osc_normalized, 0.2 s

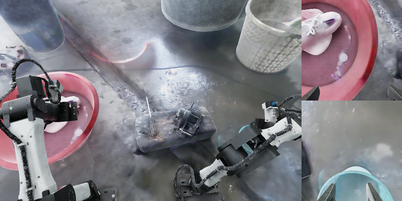R 201 -540 153, 54 -3 -84, -22 -97 -11, 42. L 275 273 316, 46 0 -89, -2 -100 0, 94. Camera -96 -39 907, 55 -4 -84, -11 -99 -3

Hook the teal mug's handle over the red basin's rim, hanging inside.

[-0.231, -0.118, 0.035, -0.042, -0.022, -0.066, 0.11, 0.000, 0.000, 0.000, 0.000, 0.000, 0.000, -1.00]
